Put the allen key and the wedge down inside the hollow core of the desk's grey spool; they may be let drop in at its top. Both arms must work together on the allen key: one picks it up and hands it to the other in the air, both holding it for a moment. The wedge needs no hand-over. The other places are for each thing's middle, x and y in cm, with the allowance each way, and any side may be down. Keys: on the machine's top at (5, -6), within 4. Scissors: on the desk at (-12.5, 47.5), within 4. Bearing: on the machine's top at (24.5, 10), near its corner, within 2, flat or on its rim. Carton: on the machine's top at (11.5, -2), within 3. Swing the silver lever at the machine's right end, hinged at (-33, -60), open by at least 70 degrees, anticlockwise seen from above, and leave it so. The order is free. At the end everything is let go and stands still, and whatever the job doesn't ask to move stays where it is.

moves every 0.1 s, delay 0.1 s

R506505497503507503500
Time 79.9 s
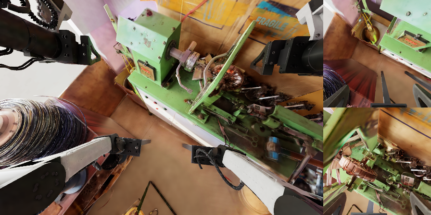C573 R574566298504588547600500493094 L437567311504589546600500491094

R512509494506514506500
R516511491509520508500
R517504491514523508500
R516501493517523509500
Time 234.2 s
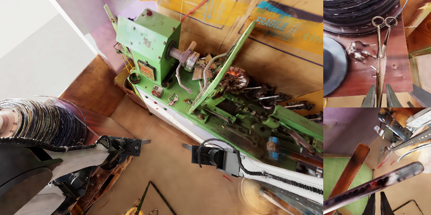C573 R676628202537593505517499401008 L398652222452579538559497581017

R512509506503497497500 L496519508507495515500
R512509507503497497500 L496510512505499512500
R512509507503497497500 L497508514505500509500
R512509507503497497500 L498506515505501507500
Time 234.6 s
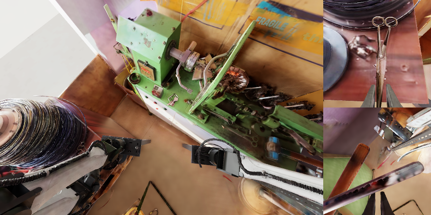C573 R676628202537593505517499401008 L398659220444575536555500584017

R512509507503497497500 L501507519507500505500
R512509506503497497500 L502505521508500504500
R511508506503497497500 L502503521508500504500
R510507505502497497500 L502502521509500504500
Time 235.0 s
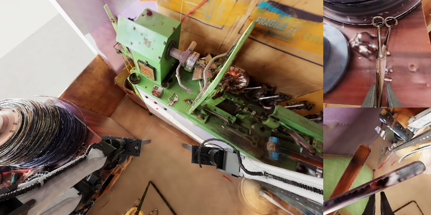C573 R677629203537593507517501402008 L397663219443575534555504583017

R509503503501498497500 L503502522509500504500
R509503503501498497500 L503502523510500504500
R509503503500498497500 L503502522509501504500
R508503503500498497500 L503499522509501503500
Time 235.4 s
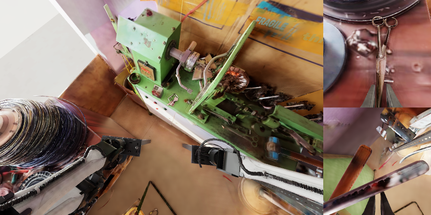C573 R677630203537593508518501402008 L396666219442574535555504584017

R508503503500499497500 L504497520508501502500
R508503503500499497500 L505495518507501502500
R508503503500499497500 L505495519508501501500
R508503503500499497500 L505495519508500501500
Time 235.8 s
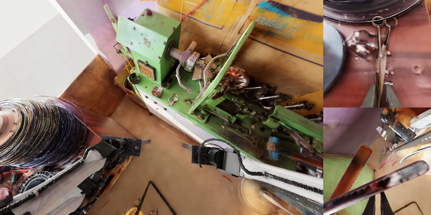C573 R677630203537593508518501402008 L396667219441573535555504583017

R508503503500499497500 L505495519508500501500
R507503502 L505495519508500501500
R504503501 L505495520508500501500
R502503499 L505495520508500501500
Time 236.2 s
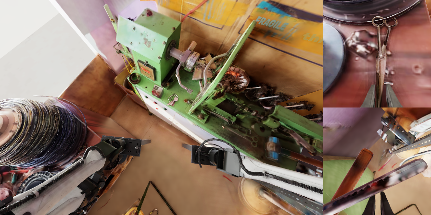C573 R679630204539592508519501402008 L396667219441573535555504583017

R500503498 L505496520508500501500
R500503498 L506496521508500501500
R499503498 L506496521509500500500
R499503498 L507496522509500500500
